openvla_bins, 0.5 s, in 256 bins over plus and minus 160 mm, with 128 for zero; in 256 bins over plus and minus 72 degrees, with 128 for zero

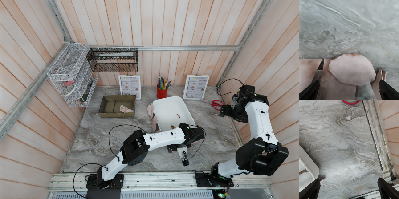R 468 105 784, 9 42 90, 94 27 -22, 94. L 161 284 809, -4 49 87, -97 18 -15, 93. Camera 879, -1 -63 -78

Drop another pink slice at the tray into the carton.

128 128 128 128 128 128 255 124 133 130 128 127 129 255
